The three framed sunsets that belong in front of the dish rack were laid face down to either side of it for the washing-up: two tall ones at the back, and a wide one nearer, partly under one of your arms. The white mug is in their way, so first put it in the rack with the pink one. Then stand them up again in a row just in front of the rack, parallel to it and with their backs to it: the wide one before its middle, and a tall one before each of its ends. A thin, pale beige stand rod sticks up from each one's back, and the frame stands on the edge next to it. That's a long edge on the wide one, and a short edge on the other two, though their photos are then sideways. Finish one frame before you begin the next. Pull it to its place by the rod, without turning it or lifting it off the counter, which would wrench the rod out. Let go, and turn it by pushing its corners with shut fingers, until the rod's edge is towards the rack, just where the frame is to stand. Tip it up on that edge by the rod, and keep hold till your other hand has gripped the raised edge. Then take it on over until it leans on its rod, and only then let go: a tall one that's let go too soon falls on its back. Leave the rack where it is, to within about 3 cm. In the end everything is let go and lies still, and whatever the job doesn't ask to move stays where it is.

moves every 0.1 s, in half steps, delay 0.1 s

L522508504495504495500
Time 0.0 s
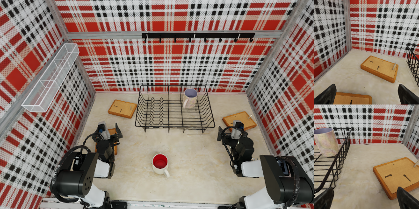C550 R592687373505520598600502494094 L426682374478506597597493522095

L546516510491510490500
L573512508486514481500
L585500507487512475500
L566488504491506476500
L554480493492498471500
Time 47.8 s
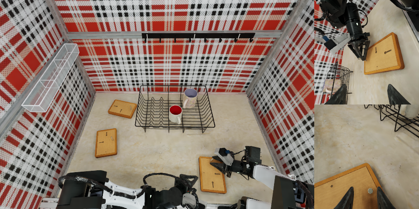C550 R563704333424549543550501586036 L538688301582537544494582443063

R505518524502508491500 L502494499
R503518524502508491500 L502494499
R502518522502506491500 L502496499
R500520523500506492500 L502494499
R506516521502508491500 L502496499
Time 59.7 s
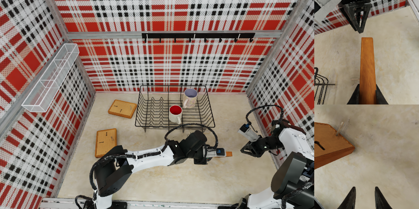C550 R602692341460589521576519562029 L562681333579560515496529405021

R533458534525498478500 L486508523437506514490
R525460537525498485500 L483510521437508512490
R521460538526498488500 L483508520436508510490
R519460538526498488500 L482508518434510509490
R519458538526498488500 L482506516434512509490
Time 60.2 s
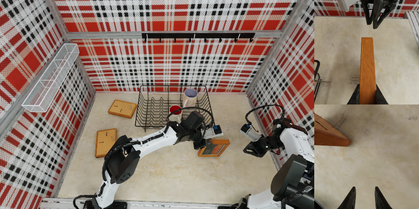C550 R604691341466592520577515562029 L562680345577563498500497400021

R519458538526498488500 L485510515438514507490
R519458538526498490500 L487512506445514505490
R518458541526498490500 L488512493454514505490
R518458541528498490500 L489514484461512503490
R518458541528498490500 L492516479470512502490
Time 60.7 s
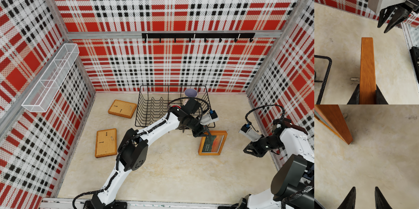C550 R604691341466592520577515562029 L563681356577561482501471404021

R517458539526498490500 L492516479473512501490
R517458539526498490500 L492516479476512503490
R517458539526498490500 L492516479478512502490
R517458539526498490500 L490516480480512502490
R517458539526498490500 L491518484482510501490
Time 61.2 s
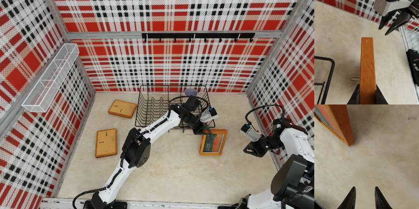C550 R604691341466592520577514562029 L564682359578559477500464407021

R517458539526498490500 L492518486482510503490
R514462534524498491500 L491516484484510502490
R509474523517498495500 L488516480487510504490
R503490512510498499500 L485516477487508504490
R500496508 L485514475487508504490
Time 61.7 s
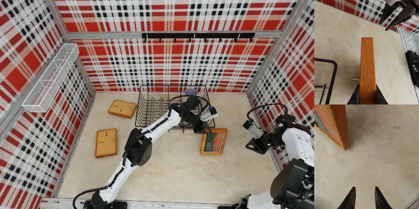C550 R606686345471591529577504564029 L565682360578557475499462408021

R500496506 L485514475487508504490
R498496507 L485514475487508504490
R498496507 L485514475488508503490
R498496507 L485514475488510503490
R500496506 L485516475488510503490
R500496506 L485514475489510505490
R499498504 L485514475489510505490
R499498504 L485514475488510503490
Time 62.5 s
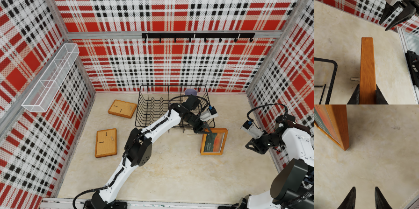C550 R606686345471591529577504564029 L565682360578557475499461408021

R499498504 L485514475488510503490
R499498504 L485514475488510503490
R499498504 L485514475488510503490
R497498503 L485514475488510503490
R499498502 L485514475488510503490
L487514477489508505490
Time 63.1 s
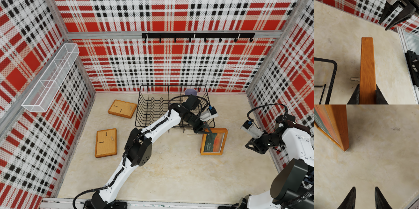C550 R606686345470591530576504564029 L565682360578557475499461408021

L488514479489506505490
L491512484491504505490
L494512487493504504490
L495512489495504504490
L495512489495502504490
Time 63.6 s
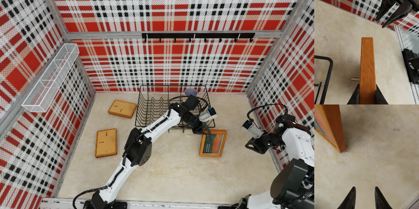C550 R606686345470591530576504565029 L564683359577557471497459409021

L497510490495502504490
L497512490495502504490
L497510490495502504490
L499504496499502502537
L502500499500502500537
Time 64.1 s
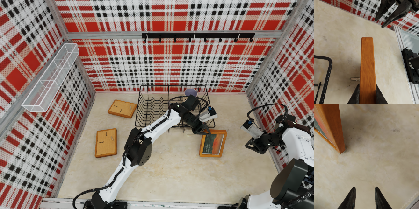C550 R606686345470590530576504565029 L564683358577557471496458409025

L502498501500502500529
L502498501
L499468513506500492500
L496440524508498483500
L489434543505494480500
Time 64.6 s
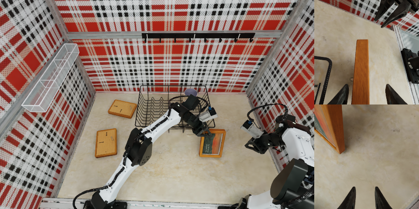C550 R606686345470590530576504565029 L564682359577556470496458409057

L481432557504488476500
L461436559503480482500
L443444554504474493500
L435436543506472498500
L431424536512472499500
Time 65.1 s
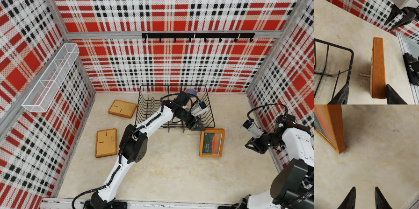C550 R606686345470590530576504565029 L556681368582552476504453412057

L423428530514472504500
L415440524513470509500
L440452521512476507500
L434464517511476509500
L429470514510474512500
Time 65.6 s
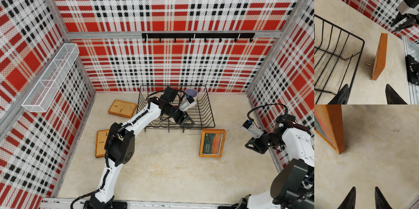C550 R606686345470590530576504565029 L541675372582556488518455413057

L412474511508470514500
L431466513511476509500
L429462514515476508500
L427468513515474510500
L411478509512470513500
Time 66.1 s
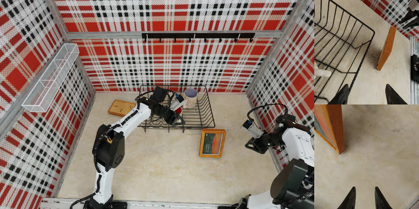C550 R606686345470590530576504565029 L527674373579562498532456416057

L431474513513474511500
L430472518515474510500
L425476515518472512500
L410482511516468514500
L427478515515474510500
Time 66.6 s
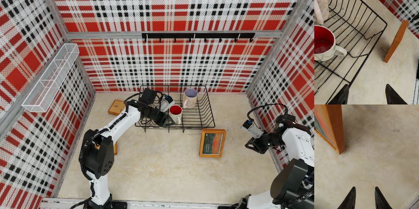C550 R606686345470590530576504565029 L512674373573567510547460421057

L427472521519472509500
L423478520520470511500
L407484516518466513500
L428478518518472512500
L430478518520472511500
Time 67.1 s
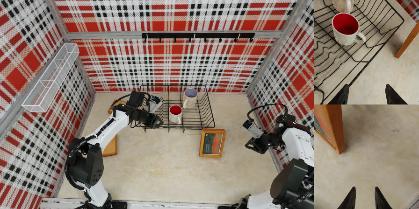C550 R606686345470590530576504565029 L497674374566571524561467428057

L423486516518470512500
L407496510516466514500
L425488515516472512500
L427488515516472512500
L424494511516470512500
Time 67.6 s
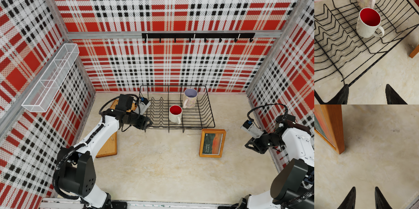C550 R606686345470590530576504565029 L483675374557574536573474437057

L407502504515464515500
L425496507514470513500
L429494506514472513500
L424498505515470515500
L406510498511464516500
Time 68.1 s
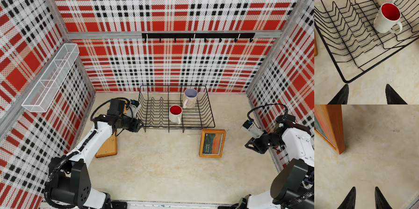C550 R606686345470590530576504565029 L470678373547576545583480448057

L426502502510470514500
L427502500512470513500
L424506497513470515500
L409514487509464516500
L426502496510470514500
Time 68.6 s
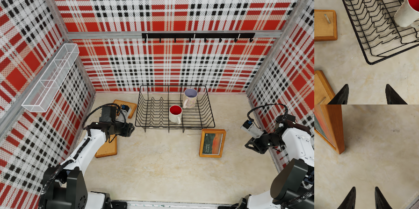C550 R606686345470590530576504565029 L456683370534579551591485462057

L430504495511470516500
L426510490511470516500
L413518481507466517500
L413520479507464517500
L422518483507468517500
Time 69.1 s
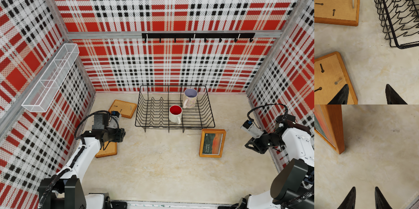C550 R606686345470590530576504565029 L443689365520581554597491477057

L435518485508472514500
L443512489508476514500
L451506495508478512500
L461504501508482512500
L468504505509484510500
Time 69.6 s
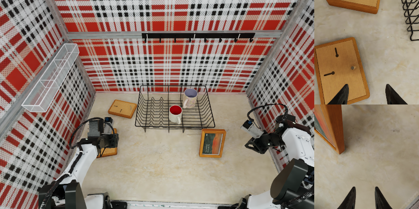C550 R606686345470590530576504565029 L434695360510583555599495489057

L473506506507488509500
L473506506507488509500
L473506508507488509500
L476512505505488509500
L476512505502488508500
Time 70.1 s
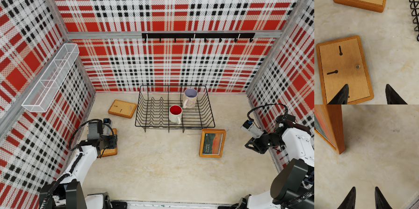C550 R606686345470590530576504565029 L432697360507583555600496492057

L479508506504490507500
L479504506504490507500
L481500505504492507500
L483500505504492507500
L483500505504492507500
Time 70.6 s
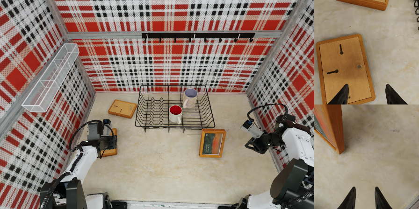C550 R606686345470590530576504565029 L431698360506583555600497493057

L485500504504492507500
L485500504504492507500
L485500504504492507500
L485500504504492507500
L485500504502492508500
L484500502502492508500
L487500504502494506500
L488500503504494505500
L490500503503494503500
L490500503503494503500
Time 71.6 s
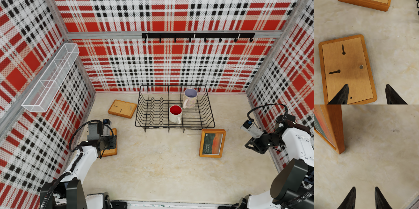C550 R606686345470590530576504565029 L430698360505583556600498495057

L490500503501494504500
L490498503501496504500
L490498503504496505500
L490498503504496505500
L490498503501496504500
L490498503501494504500
L490498503503494503500
L490498503503496503500
L490498503502496506500
L490498503502496506500
L490506509501496504478
L490516515503496503478
L489530528503496503489
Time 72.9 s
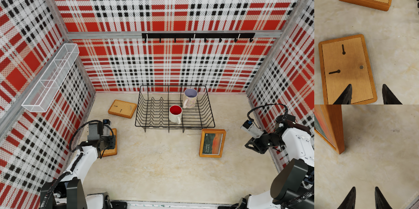C550 R606686345470590530576504565029 L430699360505583556600498495041

L491536534504496505500
L490526530505496505500
L492518529507496504500
L491512527507496504500
L493516527507496504500
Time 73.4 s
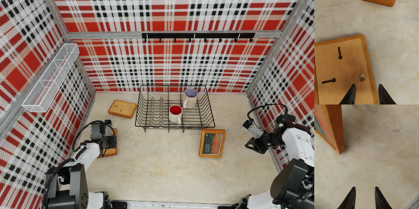C550 R606686345470590530576504565029 L430706364504584555600498495036

L492514523505496505500
L491510521505496505500
L491508519505496505500
L491508519505496505500
L493508519505496505500
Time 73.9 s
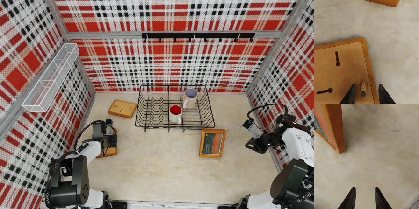C550 R606686345470590530576504565029 L429709367504583555600498495036

L492506517505496505500
L493502512505496505500
L492498509503494503500
L491498507503494503500
L493498506503496503500
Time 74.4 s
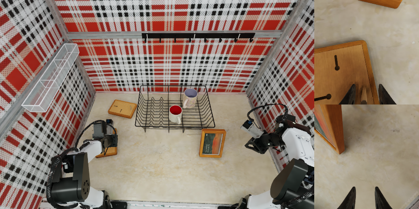C550 R606686345470590530576504565029 L429711369504583556600498496036

L493498504501496504500
L493500504502496506500
L493500504501496504500
L493500504501496504500
L493498504501496504500
L493498506504496505500
L493498506504496505500
L493498504503496503500
L493498504
L493500504501496504500
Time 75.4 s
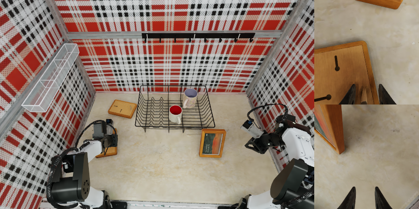C550 R606686345470590530576504565029 L429711369504583556600498496036

L495500504
L495500504501496504500
L493498504501496504500
L493498504501496504500
L493498504501496504500
L493498504501496504500
L493498504501496504500
L495498504
L495498504
L497498505
L499498504
L501498504
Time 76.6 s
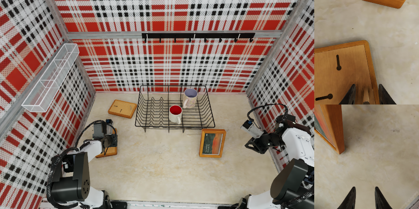C550 R606686345470590530576504565030 L428711369503583556600499497036

L501496504
L501496504
R500500500498500501470 L501496504502500501464
R500500500500500500470 L501496504502500501464
R501500502500500500489 L501496504502500501486
L501496504502500501495
L501496504502502501494
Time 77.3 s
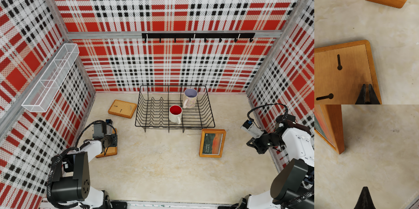C550 R606686346470590530576504565000 L428711369502583556600499498006

L501496504502502501494
R478496502496496499500 L503496503
R454490505492490500500 L503496503
R434480494485486500500 L512494499
R423474478479486498500 L521492494502500499494
R425474463474490497500 L528492490
R423474456474488497500 L540496472500498500494
R422472454476486496500 L551500454
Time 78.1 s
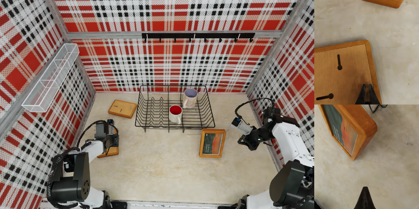C550 R592682346467592520568508573000 L431711369502583556600499498006

R425474455478486496500 L555502445496496501494
R421478464481484493500 L555502447
R420480473483482492500 L552500450496494501494
R423482478487480491500 L548498451498492501494
R425488492489482491500 L549496453500492500494
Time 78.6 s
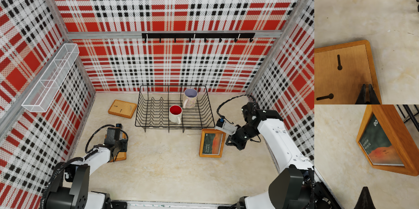C550 R574677341467594507555513583000 L444711361503583556600499496006

R428498502490482488500 L550492457500490500494
R430504510490484488500 L547490462502490501494
R440504501492486488500 L552494464501490502494
R452500491492490488500 L557496467501488504494
R468500484493494490500 L545496475501488504494
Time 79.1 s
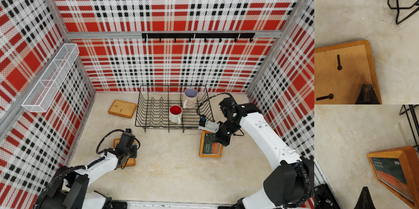C550 R558675343471596501541512590000 L458711353504583555600499495006

R486502487493500491500 L547494476501488504494
R500506492493502491500 L552492477501488504494
R505508495494504493500 L546492479501490504494
R505506495494502493500 L550490479501490504494
R502506493495502495500 L553488481503488503494
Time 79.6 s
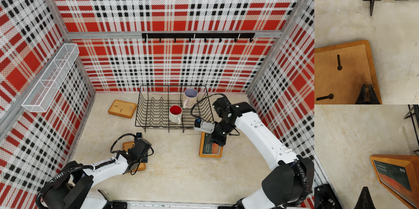C550 R555674342473596499540512591000 L471711347504583556600499495006

R502506493495502495500 L548486484504490505494
R502506493495502495500 L555488480504492505494
R502506493496500495500 L551488481504490507494
R502506493496500495500 L540488487504490507494
R503506495496500495500 L548488484504492507494
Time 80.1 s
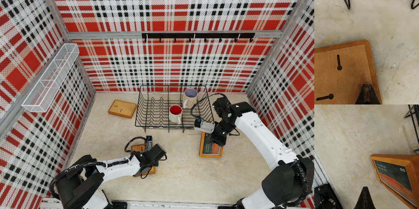C550 R555674342473596499540512591000 L485711342503583555600499495006

R503506495496500495500 L548486486505490509494
R503506495496500495500 L540486488505492509494
R503506495 L548486486504494507494
R502506493495500495500 L548486486507492509494
R501506496 L539486491507492510494
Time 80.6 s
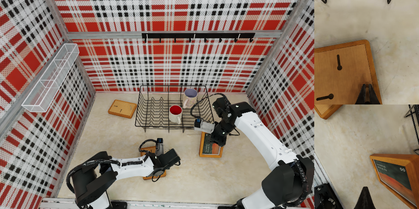C550 R555674342474597499540512591000 L498711338503584555600499496006

R501504496 L547484489507494509494
L547486489507494509494
L541488492507494510494
L543488492507496509494
L536490494505496509494
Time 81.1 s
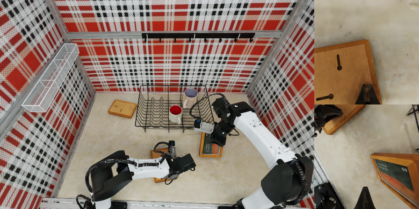C550 R555675341475597497540513591000 L513711335504583555600498496006

L532492497505496509494
L526492497505496509494
L515494496505498509494
L510494497504498507494
L508496498504498507494
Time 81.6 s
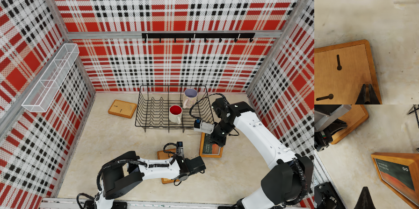C550 R555675341475597497541513590000 L521711334503583555600498497006

L510496499504498505494
L512496499504498505494
L512496497
L512498497
L510498497
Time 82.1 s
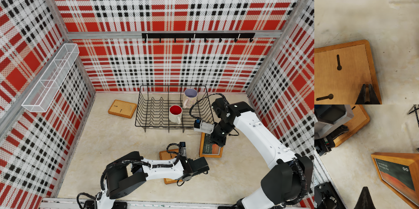C550 R555675341475597497541513590000 L525711333503583555600498497006

L504498499
hold
L496498499
L494498500
L496498499
L494498500
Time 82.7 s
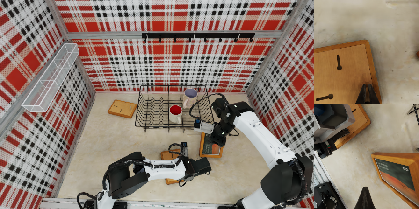C550 R555675341475597497541513590000 L526711333503583556600498497006

L494498500
L494498500
L494498500
L494498500
L494498500
L492498500
L492498502
L490498503
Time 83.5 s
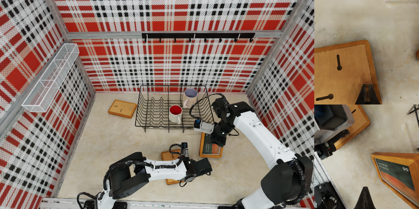C550 R555675341475597497541513590000 L527711333502583556600499498006

L490498503
L490498503
L492498502
L492498502
L492498502
L492498502
L492498502
L492498502
L492498502
L494500502
L497498503
L497500503
L497498503500500500522
L497498503500500500522
L496500501500502500517
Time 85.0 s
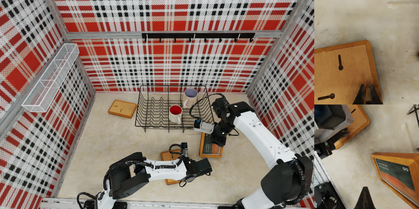C550 R555675341475597497541513590000 L526711333501582557600500498018

hold
hold
hold
R494508502501496498500 L502482487
R488514503501494496500 L503460474
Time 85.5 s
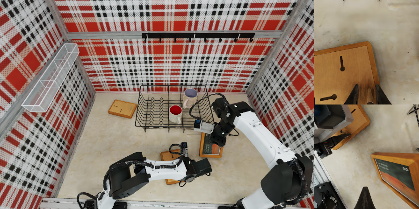C550 R555675341475597497541513590000 L525710333500582557600501498027

R476520505502490491500 L499436459
R469524507503488489500 L498410451
R465522508505488488500 L495396454500500492500
R459526510508484485500 L468420453505504496500
R453530511512482482500 L440452451507508504500
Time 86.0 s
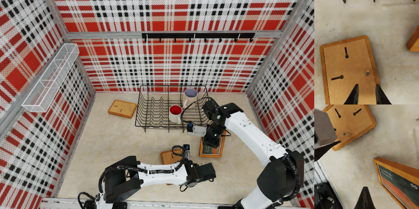C550 R549679340481598494532512594000 L526701326502582557600501494027

R458530512512482482500 L430478453509508508500
R454538513513478480500 L426494459509510508500
R452546514517476479500 L429500468510510505500
R456562515516470475500 L423504478513508502500
R467576516513470471500 L425502486514506498500
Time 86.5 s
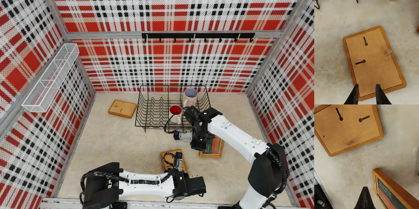C550 R538687339494600497516504599000 L512698317501579561599509487027

R495578518507476475500 L425508501512504499500
R513576517504482478500 L424514511510500499500
R522568512503486480500 L428516518506498500500
R515568508502490487500 L454534515
R507570504502492491500 L479546514
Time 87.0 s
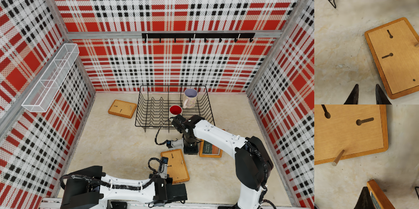C550 R535700341508600499504500600000 L495702316500575566598514485027

R502566501501494496500 L496552509
R501556502501494498500 L503550510
R501546502 L502544508
R502538499 L502536508
R503534497 L504530505
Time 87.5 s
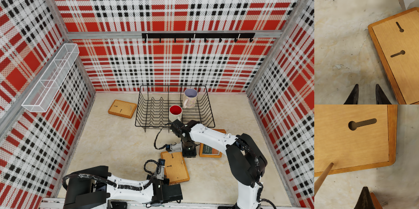C550 R534710342509600500502500600000 L494710318500575566598513484027

R505532495 L502528506
R507530494 L499528504
R509528493 L495528505
R508528491 L495528505
R510526491 L495524505
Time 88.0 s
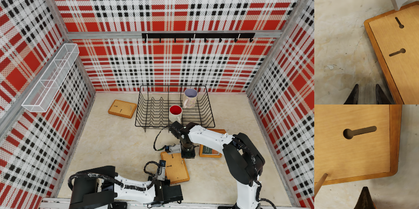C550 R533713342509600501501499600000 L495714318502575566598512484027

R510522491 L493518504
R512518490 L493512504
R512514490 L491510505
R512514490498498494500 L490508503
R512512490498498494500 L488510503
